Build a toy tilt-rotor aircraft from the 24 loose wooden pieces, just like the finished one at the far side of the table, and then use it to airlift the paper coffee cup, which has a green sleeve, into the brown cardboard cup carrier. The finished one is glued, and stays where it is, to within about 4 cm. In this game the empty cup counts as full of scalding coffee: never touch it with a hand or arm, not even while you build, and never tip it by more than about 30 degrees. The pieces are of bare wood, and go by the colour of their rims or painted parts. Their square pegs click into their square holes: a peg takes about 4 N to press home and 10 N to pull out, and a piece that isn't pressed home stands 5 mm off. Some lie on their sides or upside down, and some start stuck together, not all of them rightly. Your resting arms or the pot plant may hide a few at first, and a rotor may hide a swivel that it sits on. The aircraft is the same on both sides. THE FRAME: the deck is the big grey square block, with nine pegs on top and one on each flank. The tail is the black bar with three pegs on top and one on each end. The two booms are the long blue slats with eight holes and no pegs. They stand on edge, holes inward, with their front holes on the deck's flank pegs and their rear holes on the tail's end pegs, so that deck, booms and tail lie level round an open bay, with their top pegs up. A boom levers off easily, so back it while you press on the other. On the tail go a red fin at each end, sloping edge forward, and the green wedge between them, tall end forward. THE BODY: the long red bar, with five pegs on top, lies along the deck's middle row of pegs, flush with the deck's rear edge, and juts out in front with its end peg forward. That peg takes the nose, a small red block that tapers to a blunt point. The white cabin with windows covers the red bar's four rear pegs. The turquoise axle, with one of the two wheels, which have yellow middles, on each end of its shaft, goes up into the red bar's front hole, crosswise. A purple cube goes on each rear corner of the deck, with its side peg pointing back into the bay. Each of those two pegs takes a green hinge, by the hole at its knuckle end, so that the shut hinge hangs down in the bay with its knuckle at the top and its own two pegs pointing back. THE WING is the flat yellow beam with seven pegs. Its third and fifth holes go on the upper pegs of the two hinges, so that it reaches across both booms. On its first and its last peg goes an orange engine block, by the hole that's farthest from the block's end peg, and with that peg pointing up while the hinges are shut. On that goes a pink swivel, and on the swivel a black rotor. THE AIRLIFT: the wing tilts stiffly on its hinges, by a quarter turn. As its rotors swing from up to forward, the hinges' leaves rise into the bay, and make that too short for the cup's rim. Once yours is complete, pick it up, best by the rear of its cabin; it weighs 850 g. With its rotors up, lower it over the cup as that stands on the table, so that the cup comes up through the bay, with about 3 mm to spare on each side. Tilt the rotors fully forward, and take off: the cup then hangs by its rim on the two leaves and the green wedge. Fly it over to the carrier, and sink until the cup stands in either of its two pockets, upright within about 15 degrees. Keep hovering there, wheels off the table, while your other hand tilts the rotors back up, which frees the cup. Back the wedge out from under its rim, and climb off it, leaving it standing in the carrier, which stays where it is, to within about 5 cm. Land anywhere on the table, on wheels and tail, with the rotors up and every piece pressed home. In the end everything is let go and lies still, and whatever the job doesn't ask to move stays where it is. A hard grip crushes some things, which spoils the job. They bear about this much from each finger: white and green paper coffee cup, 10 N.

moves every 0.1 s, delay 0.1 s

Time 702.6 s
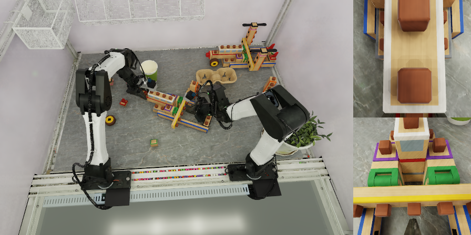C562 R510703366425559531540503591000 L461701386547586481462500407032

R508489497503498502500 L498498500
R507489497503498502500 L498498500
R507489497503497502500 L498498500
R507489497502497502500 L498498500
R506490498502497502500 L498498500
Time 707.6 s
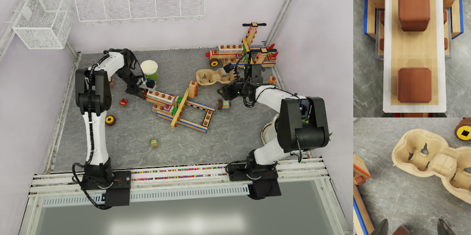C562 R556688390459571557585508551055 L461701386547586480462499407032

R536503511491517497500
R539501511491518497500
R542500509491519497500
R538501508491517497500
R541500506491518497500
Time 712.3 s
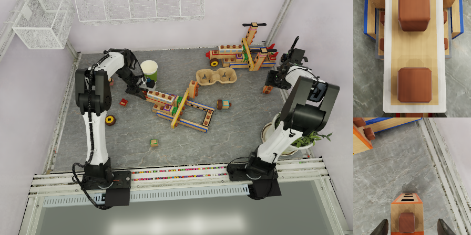C562 R617692398517585549596498471055 L461701386547586480463499407032

R495521501
R495519500
R495518500
R494518499
R494519499
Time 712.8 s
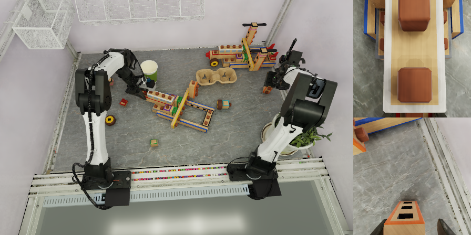C562 R618696401518585550595498470055 L461701386547586480463499407032

R494517499
R494517499
R493514498
R493511497
R493509496
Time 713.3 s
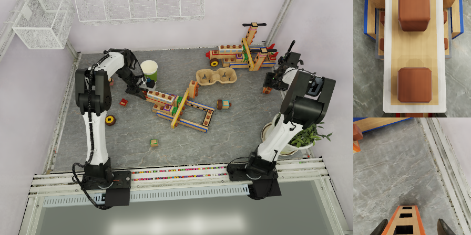C562 R619699402518585549595498470055 L461701386547586480463499407032

R493509496
R492509496
R492509495
R494508496
R497505497
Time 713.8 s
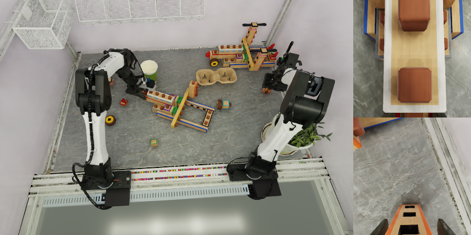C562 R617701401517586548596498471055 L461701386547586480463499407032

R500502499
hold
hold
R501500500501501500460
R502500499501501500460
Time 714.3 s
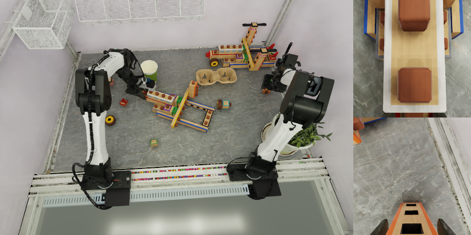C562 R617701401516586548596498471035 L461701386547586480463499407032

R502500499500501500465
R502500499500500500470
R502500499500500500470
R502500499500500500470
hold
R501489500
R501478500
R487464503500496500490
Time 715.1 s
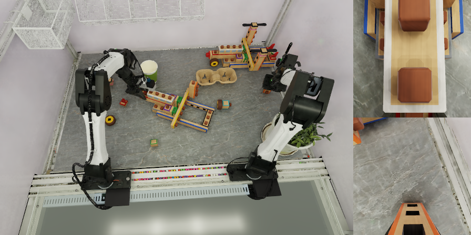C562 R617701400516586548596498471031 L461701386547586480463499407032

R473449506500492500490
R462449508502489499490
R454454509504486498490
R453467505503486498490
R467478502502489499490
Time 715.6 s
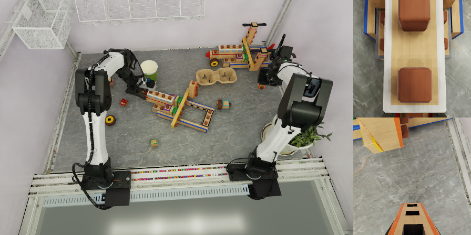C562 R603691402510587549599498483031 L461701386547586480463499407032

R467482499501489499490
R464482497501488499490
R456481496502486499490
R463481496502488499490
R464483494502488500490
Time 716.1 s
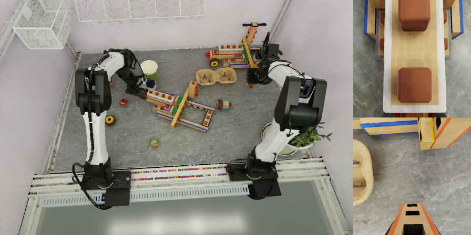C562 R588690402503587549600497498031 L461701386547586480463499407032

R464484493502487500490
R457485490501485500490
R463484492502487500490
R463484491502487501490
R463485488502487501490
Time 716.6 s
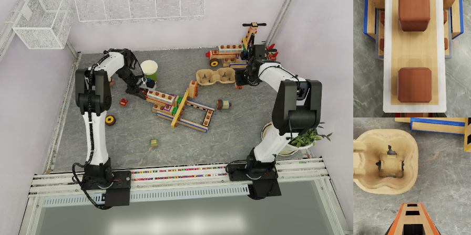C562 R575689400497588548599497512031 L461701386547586480463499407032

R456486486501485501490
R463486488502486501490
R464486486502486501490
R465486483502486501490
R459486481502485501490
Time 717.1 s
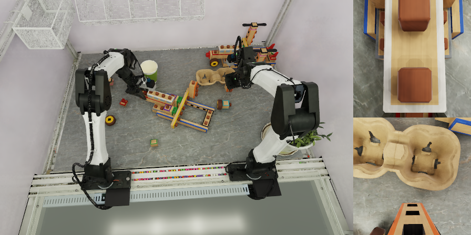C562 R559689394488588546595497530031 L461701386547586480463499407032

R465485484502487501490
R466486482502486502490
R467488479501486502490
R461488475501484502490
R467488480501486502490
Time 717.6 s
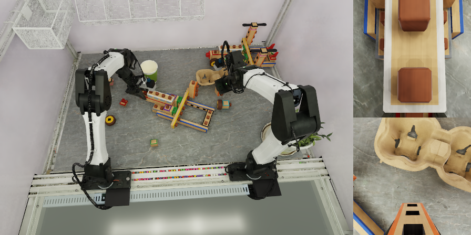C562 R547689388481588543590497544031 L461701386547586480463499407032

R468488478502486502490
R469489475501485502490
R463489470502483502490
R469487477502486502490
R472488475502486502490
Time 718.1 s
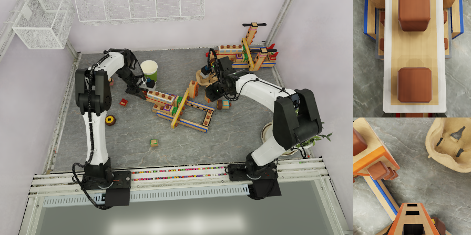C562 R533688378473588538580498560031 L461701386547586480463499407032

R472489473502485502490
R467491466501483502490
R473490473501486503490
R475490472501486503490
R476491469501485502490
